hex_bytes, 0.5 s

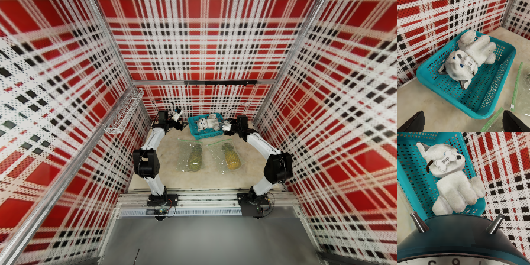R 215 649 616, -42 50 75, 23 -74 63, 88. L -121 619 630, 66 41 63, 71 -7 -70, 82. Camera 883, 0 77 64, 100 0 0

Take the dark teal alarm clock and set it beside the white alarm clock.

A167BF97077B9AD5B07F88E195589E67A77D870223
